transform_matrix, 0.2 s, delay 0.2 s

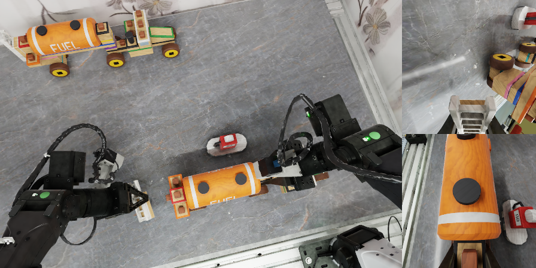R 210 -149 128, -1 70 -71, 100 -1 -2, 31. L 223 143 72, -7 -65 -75, 0 -76 65, 31. Camera 162 7 759, 26 -6 -96, -22 -98 0
right matrix: 0.025 1.000 -0.009 0.210 0.709 -0.011 0.705 -0.149 0.705 -0.024 -0.709 0.128; gripper: 0.031
left matrix: 0.998 -0.004 -0.068 0.223 -0.047 -0.756 -0.653 0.143 -0.049 0.655 -0.754 0.072; gripper: 0.031

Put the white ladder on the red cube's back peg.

right matrix: 0.024 1.000 -0.010 0.210 0.708 -0.010 0.706 -0.149 0.706 -0.024 -0.708 0.128; gripper: 0.000
left matrix: 0.918 -0.396 -0.018 0.225 -0.258 -0.562 -0.786 0.135 0.301 0.726 -0.618 0.091; gripper: 0.000
